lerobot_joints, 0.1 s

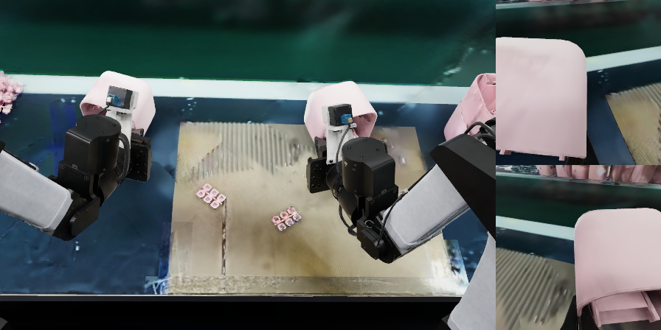R joints 29 104 21 60 13 5, 366 -157 55, 90 23 -38, 24 -97 0, 3. L joints -27 101 27 46 -11 -7, 376 156 55, 86 -22 -46, -24 -97 1, 3. Camera -111 8 733, 53 -5 -84, -1 -100 5
{"right_j1.pos": 28.5, "right_j2.pos": 104.5, "right_j3.pos": 21.4, "right_j4.pos": 60.3, "right_j5.pos": 13.2, "right_j6.pos": 4.9, "right_grip.pos": 3, "left_j1.pos": -26.9, "left_j2.pos": 101.0, "left_j3.pos": 26.5, "left_j4.pos": 46.0, "left_j5.pos": -11.2, "left_j6.pos": -6.8, "left_grip.pos": 3}

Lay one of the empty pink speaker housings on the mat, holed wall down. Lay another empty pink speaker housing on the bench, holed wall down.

{"right_j1.pos": 28.5, "right_j2.pos": 106.5, "right_j3.pos": 21.9, "right_j4.pos": 59.7, "right_j5.pos": 13.0, "right_j6.pos": 5.3, "right_grip.pos": 0, "left_j1.pos": -26.9, "left_j2.pos": 103.0, "left_j3.pos": 26.7, "left_j4.pos": 46.0, "left_j5.pos": -11.2, "left_j6.pos": -6.7, "left_grip.pos": 0}
